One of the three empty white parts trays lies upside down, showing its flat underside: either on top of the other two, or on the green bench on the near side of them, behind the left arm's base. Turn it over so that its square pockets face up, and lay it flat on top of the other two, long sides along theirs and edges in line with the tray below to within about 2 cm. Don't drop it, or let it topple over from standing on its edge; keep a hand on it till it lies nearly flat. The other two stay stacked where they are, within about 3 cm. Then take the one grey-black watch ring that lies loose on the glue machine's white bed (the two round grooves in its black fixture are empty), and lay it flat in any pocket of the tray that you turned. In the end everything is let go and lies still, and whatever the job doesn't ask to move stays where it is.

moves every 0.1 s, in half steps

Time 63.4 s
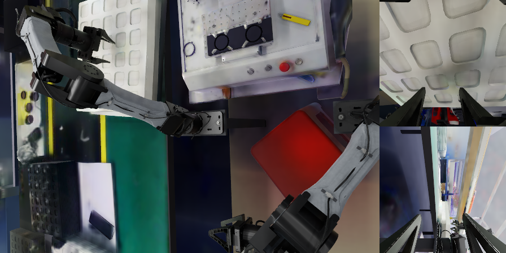C557 R411672172400500495500400498076 L329649313503600491535507593064

L642458508517584500500
L641466506516584499500
L640474505515584497500
L640478505517584496500
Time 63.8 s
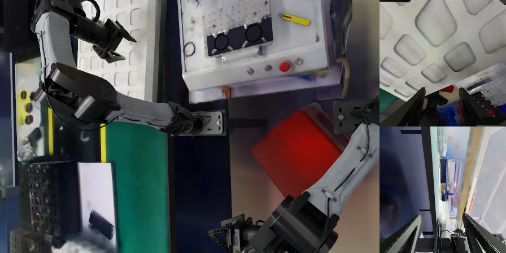C557 R411672172400500495500400498076 L353647311501600491572505569064

L639504507517580496500
L637530511517578496500
L618568512513566494500
L600594513510554493500
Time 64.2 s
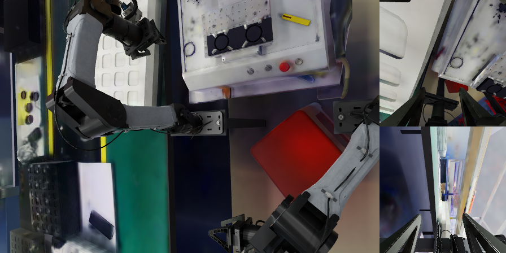C557 R411672172400500495500400498076 L373658311497600495593504535064

L573586510507538493500
L557566509506528491500
L536530514506516491500
L524508513506510491500
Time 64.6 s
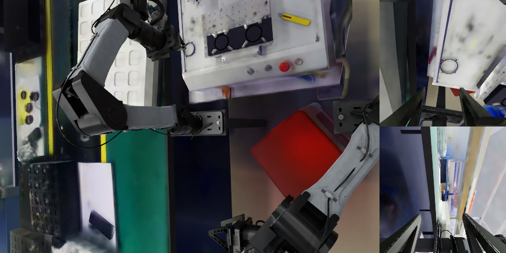C557 R411672172400500495500400498076 L380670310497600495597504523064

L516494516506506491500
L515490519509504491500
L515490519509504491500
L515490519509504491500
